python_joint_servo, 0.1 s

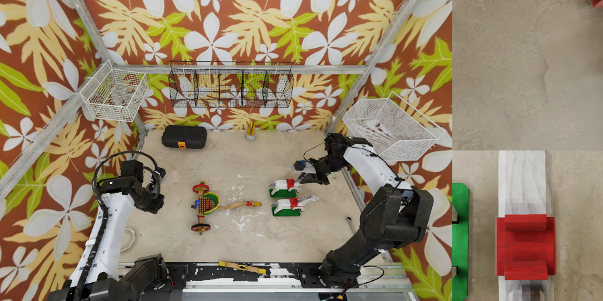R joints -6 101 85 -77 -30 -99, 320 -255 143, 1 50 -87, 100 2 2, 17. L joints 11 66 57 -67 8 31, 221 324 140, 24 -9 -97, -35 -94 0, 32. Camera -50 65 799, 63 0 -78, 0 -100 0
right.servo_j([-0.107, 1.759, 1.485, -1.337, -0.523, -1.719])
right.gripper.move(0.017)
left.servo_j([0.200, 1.150, 0.988, -1.174, 0.145, 0.538])
left.gripper.move(0.032)

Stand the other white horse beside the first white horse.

right.servo_j([-0.102, 1.770, 1.464, -1.327, -0.505, -1.722])
right.gripper.move(0.000)
